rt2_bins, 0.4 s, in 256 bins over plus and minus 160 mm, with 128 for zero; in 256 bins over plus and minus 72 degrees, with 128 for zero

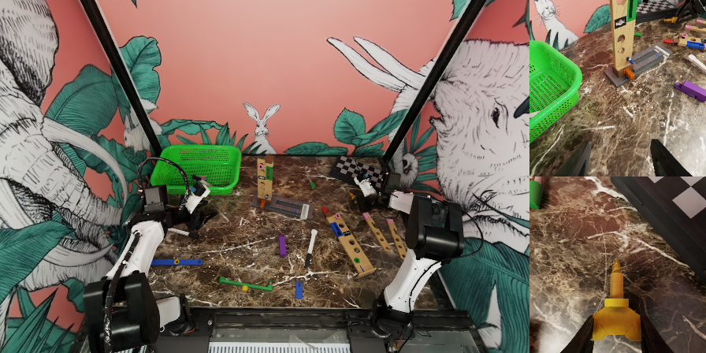R 447 -348 42, 54 24 -80, 38 -93 -2, 39. L 315 243 181, 55 -65 -52, -77 -64 -1, 55. Camera -122 54 879, 64 0 -77, 1 -100 1

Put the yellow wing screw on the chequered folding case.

0 128 128 120 128 128 128 255 128 128 128 128 128 128 102
